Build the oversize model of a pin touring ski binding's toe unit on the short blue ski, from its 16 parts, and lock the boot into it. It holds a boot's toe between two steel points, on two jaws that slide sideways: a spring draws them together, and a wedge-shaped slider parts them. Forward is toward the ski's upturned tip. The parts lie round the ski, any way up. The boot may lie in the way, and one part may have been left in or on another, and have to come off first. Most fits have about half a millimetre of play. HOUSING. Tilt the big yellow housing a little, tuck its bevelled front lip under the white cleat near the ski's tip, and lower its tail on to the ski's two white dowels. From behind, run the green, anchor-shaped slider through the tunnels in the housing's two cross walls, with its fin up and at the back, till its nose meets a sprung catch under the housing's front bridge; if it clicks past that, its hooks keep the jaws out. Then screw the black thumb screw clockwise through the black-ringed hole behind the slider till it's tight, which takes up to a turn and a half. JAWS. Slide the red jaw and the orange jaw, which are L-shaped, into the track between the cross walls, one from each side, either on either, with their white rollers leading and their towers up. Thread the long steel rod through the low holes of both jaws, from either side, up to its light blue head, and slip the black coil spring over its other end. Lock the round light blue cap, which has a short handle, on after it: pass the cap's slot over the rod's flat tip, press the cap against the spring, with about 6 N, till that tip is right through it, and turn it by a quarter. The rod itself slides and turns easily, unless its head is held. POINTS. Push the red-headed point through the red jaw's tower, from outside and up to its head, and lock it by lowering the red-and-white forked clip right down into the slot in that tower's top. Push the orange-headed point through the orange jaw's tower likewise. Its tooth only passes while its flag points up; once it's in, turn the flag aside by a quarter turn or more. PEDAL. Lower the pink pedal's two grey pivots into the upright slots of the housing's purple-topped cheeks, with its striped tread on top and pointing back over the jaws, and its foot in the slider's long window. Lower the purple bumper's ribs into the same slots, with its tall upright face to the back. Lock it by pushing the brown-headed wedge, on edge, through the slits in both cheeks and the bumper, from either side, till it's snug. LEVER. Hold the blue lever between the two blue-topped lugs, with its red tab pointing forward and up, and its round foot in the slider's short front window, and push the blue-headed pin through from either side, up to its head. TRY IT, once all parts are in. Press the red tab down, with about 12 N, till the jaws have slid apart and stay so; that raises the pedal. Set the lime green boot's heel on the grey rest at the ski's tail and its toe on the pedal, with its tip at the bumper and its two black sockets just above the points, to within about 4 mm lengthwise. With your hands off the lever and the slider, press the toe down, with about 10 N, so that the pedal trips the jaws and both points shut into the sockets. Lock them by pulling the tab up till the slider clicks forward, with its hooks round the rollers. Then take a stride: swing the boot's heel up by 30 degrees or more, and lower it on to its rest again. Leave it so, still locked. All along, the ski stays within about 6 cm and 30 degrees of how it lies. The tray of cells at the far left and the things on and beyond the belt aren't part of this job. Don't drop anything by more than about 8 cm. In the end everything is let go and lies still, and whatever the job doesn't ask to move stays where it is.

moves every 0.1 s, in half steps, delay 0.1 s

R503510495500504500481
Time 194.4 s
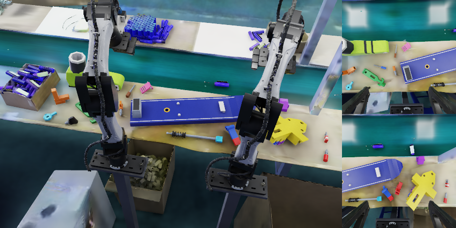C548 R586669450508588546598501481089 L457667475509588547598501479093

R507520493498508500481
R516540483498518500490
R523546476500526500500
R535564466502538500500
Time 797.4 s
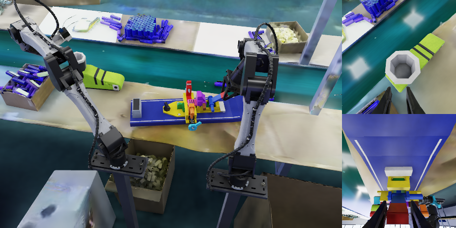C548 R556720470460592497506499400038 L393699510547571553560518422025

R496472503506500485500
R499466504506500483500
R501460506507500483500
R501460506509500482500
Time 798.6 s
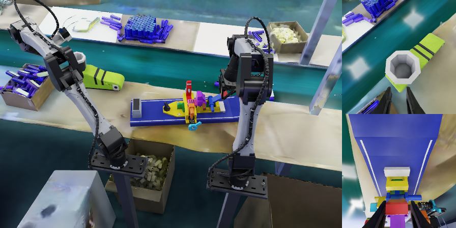C548 R555719470478597495507497400038 L393699510547571553560518422025

R501468504510500497500
R501468504510500497500
R499470504510500497500
R499480504506500499500
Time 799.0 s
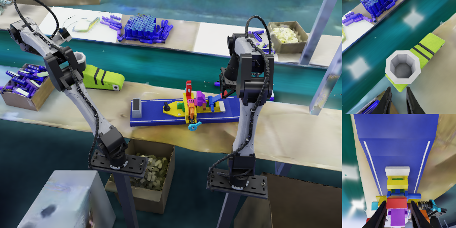C548 R555716470479598498506500400038 L393699510547571553560518422025

R498492502
hold
R500506500
R500506500
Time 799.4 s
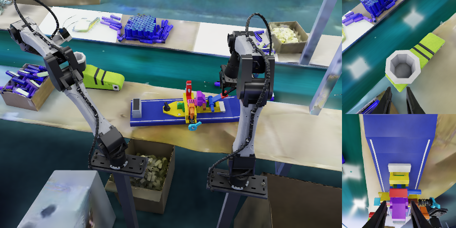C548 R555714470479598500506501400038 L393699510547571553560518422025

R500506502
R500506502
R500506502
R500506502
R500506502
R500506502
R500504502
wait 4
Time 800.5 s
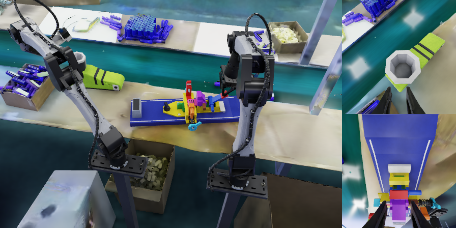C548 R555714470479598499506501400038 L393699510547571553560518422025

R500500500500500500462
R500502500500500500462
R500504500500500498485
R500506500
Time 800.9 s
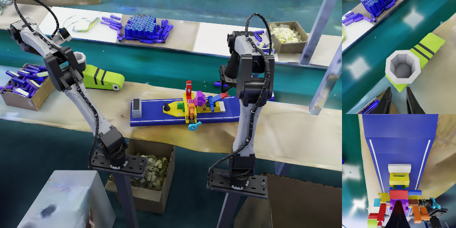C548 R555714470479598499506501400000 L393699510547571553560518422025

R500508500
R502512500
R502514500
R502518500
R510528497
R517538495495500497500
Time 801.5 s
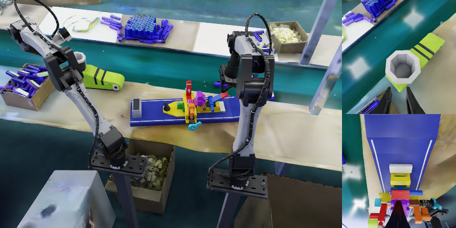C548 R555716471479598500506501400000 L393699510547571553560518422025

R521546495495500495500
R524548496495500495500
R527554494495500493500
R529560492495500493500
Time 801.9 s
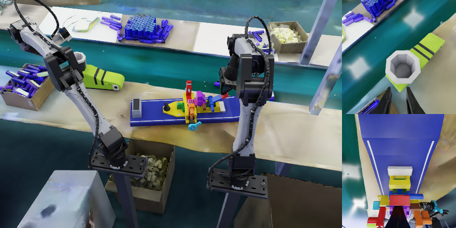C548 R556719471478598499506501400000 L393699510547571553560518422025

R527558492493500491500
R523558490493500493500
R519558489493498493500
R517560489491498493500
